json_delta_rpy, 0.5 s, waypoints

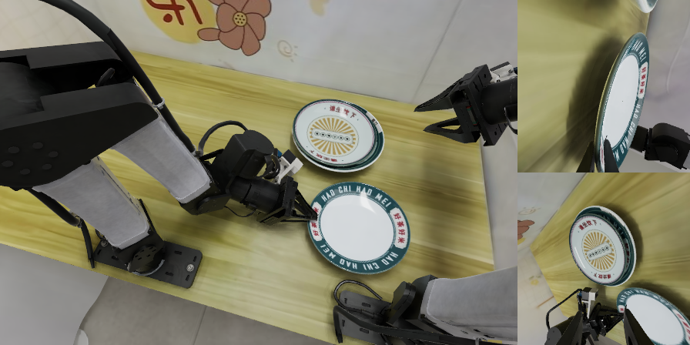R 308 -203 184, 29 56 -78, -38 -68 -62, 36. L 149 -52 30, 4 -89 -46, 5 -46 89, 7. Camera -79 -13 551, 49 14 -86, 26 -97 0

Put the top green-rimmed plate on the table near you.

{"right": {"position": {"x": 0.3, "y": 1.2, "z": 1.0}, "rotation": {"roll": 0.1, "pitch": -0.6, "yaw": 0.1}, "grip": 0.38}, "left": {"position": {"x": 0.1, "y": 6.5, "z": -7.4}, "rotation": {"roll": 1.0, "pitch": 0.1, "yaw": 2.1}, "grip": 0.00}}
